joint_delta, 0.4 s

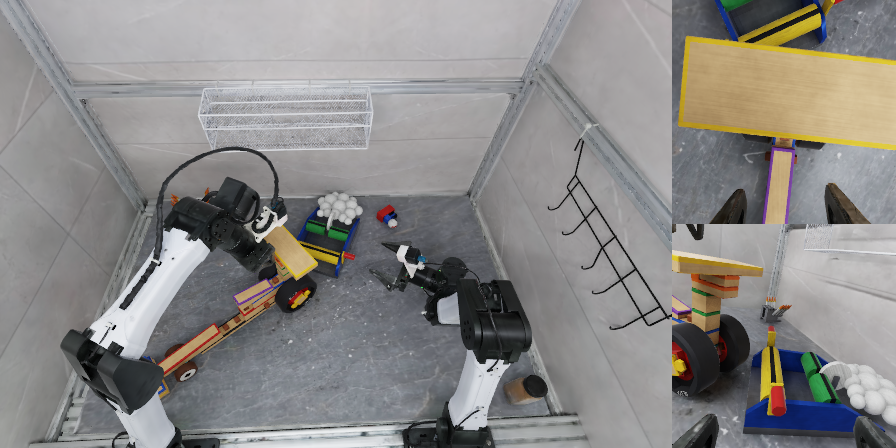R joints -4 114 40 81 -67 -6, 406 -182 150, 47 88 4, 86 -47 21, 79. L joints -27 105 116 -78 7 16, 360 103 248, 29 -28 -92, -69 -72 0, 47. Camera -67 -30 912, 61 -4 -79, -5 -100 2

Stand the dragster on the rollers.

R500500500500500500501 L561365291558556618509
